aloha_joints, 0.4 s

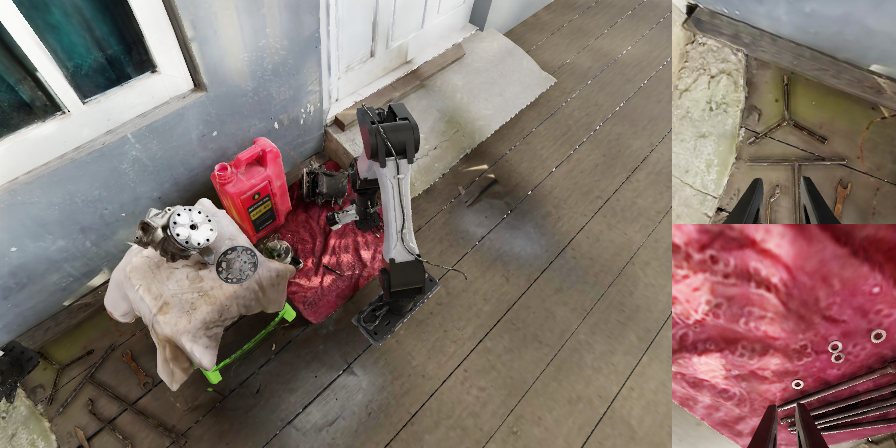R joints -32 135 56 -11 1 -92, 260 -457 46, -3 0 -100, 87 -50 -2, 15. L joints 11 120 66 -7 -4 -8, 448 408 181, 45 17 -88, 35 -94 -1, 29. Camera -120 -17 1014, 39 -34 -85, -66 -75 -1
[0.195, 2.102, 1.159, -0.122, -0.074, -0.142, 0.32, -0.554, 2.353, 0.969, -0.201, 0.024, -1.610, 0.16]

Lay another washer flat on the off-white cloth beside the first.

[0.195, 2.102, 1.159, -0.122, -0.074, -0.142, 0.33, -0.569, 2.394, 0.980, -0.144, 0.016, -1.626, 0.16]
